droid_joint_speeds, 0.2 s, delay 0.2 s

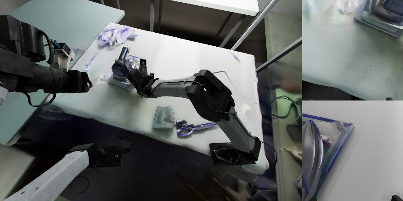R joints 53 147 102 1 46 35, 453 95 15, 87 -3 -49, -4 -100 -2, 77. L joints 6 67 67 -67 2 5, 258 329 214, 41 0 -91, 1 -100 0, 70. Camera 38 78 562, 39 -3 -92, -4 -100 2

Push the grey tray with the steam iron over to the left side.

[-0.08, -0.04, -0.08, -0.21, 0.39, 0.08, 0.16, 0.00, 0.00, 0.00, 0.00, 0.00, 0.00, 0.26]
